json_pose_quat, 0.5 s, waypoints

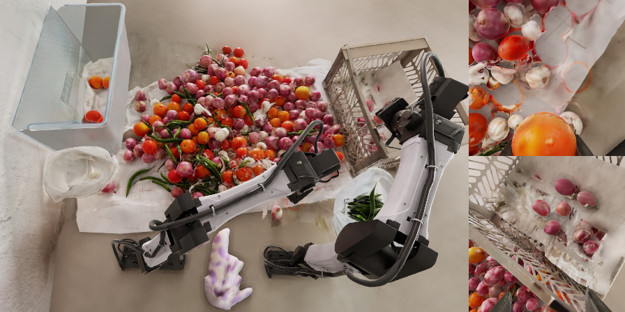R 400 -448 259, 56 -30 -77, -67 -71 -22, 57. L 223 -179 137, 13 -15 -98, -77 -64 0, 40. Camera 53 -13 837, 34 0 -94, 4 -100 1
{"right": {"position": [0.400, -0.448, 0.259], "rotation": [0.025, 0.859, -0.382, 0.339], "gripper": 0.057}, "left": {"position": [0.223, -0.179, 0.137], "rotation": [0.042, 0.901, -0.421, 0.092], "gripper": 0.040}}

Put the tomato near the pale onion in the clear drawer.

{"left": {"position": [0.288, -0.001, 0.210], "rotation": [0.016, 0.958, -0.272, 0.086], "gripper": 0.037}}
